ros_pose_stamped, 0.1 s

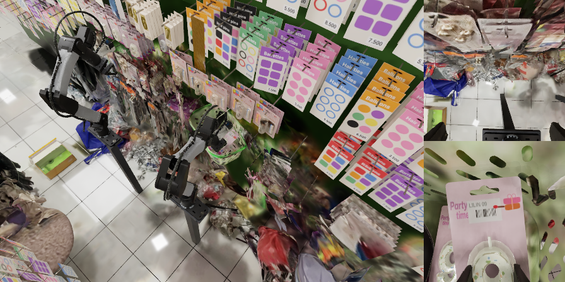R 314 -266 918, 63 -11 -77, -22 -97 -4, 37. L 195 362 1111, 47 2 -88, 2 -100 -1, 93. Camera -260 -670 2002, 42 34 -84, 63 -78 0
right_pose: {position: {x: 0.3138, y: -0.2665, z: 0.9181}, orientation: {x: 0.933, y: -0.113, z: 0.341, w: 0.019}}
right_gripper: {position: 0.0369}
left_pose: {position: {x: 0.1951, y: 0.3623, z: 1.1110}, orientation: {x: -0.970, y: -0.010, z: -0.242, w: 0.008}}
left_gripper: {position: 0.0932}

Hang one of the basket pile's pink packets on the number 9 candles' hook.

right_pose: {position: {x: 0.3146, y: -0.2612, z: 0.9637}, orientation: {x: 0.917, y: -0.038, z: 0.395, w: -0.034}}
right_gripper: {position: 0.0295}
